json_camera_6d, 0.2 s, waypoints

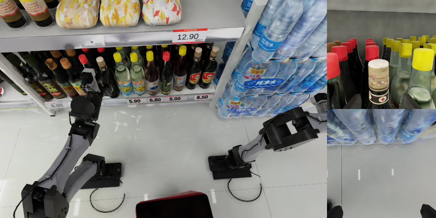R 593 55 763, -4 1 100, 100 -4 4, 92. L -250 -147 732, 11 -95 30, 99 10 -5, 50. Camera 787, 0 -47 -88
{"right": {"position": [0.593, 0.055, 0.763], "rotation": [-0.038, -0.999, 0.009, 0.998, -0.038, 0.041], "gripper": 0.092}, "left": {"position": [-0.250, -0.147, 0.732], "rotation": [-0.014, -0.306, -0.952, 0.994, 0.097, -0.046], "gripper": 0.050}}

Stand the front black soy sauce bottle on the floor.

{"right": {"position": [0.593, 0.055, 0.763], "rotation": [-0.038, -0.999, 0.009, 0.998, -0.037, 0.041], "gripper": 0.092}, "left": {"position": [-0.248, -0.160, 0.742], "rotation": [-0.026, -0.307, -0.951, 0.991, 0.116, -0.065], "gripper": 0.050}}
